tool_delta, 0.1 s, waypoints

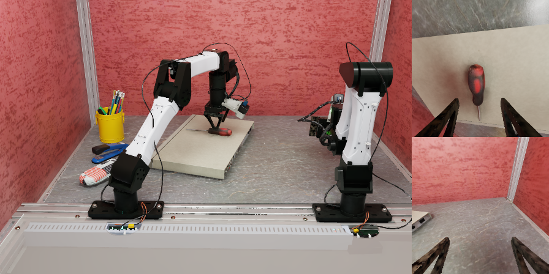R 419 528 1318, 11 12 99, 99 4 -11, 95. L 45 560 1397, 4 99 12, -38 13 -92, 63. Camera 651, 0 40 92, 100 0 0

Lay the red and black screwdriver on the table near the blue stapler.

R500500500 L503495525504500500501
